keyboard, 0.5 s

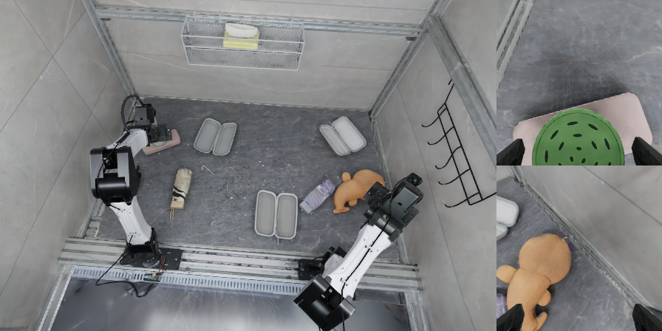R 471 784 344, 53 65 54, 72 -1 -70, 93. L -365 907 684, -12 79 59, 98 1 19, 93. Camera 985, 2 86 51, 100 -2 0

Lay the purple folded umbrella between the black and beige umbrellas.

L> d2 r23 s14 l1
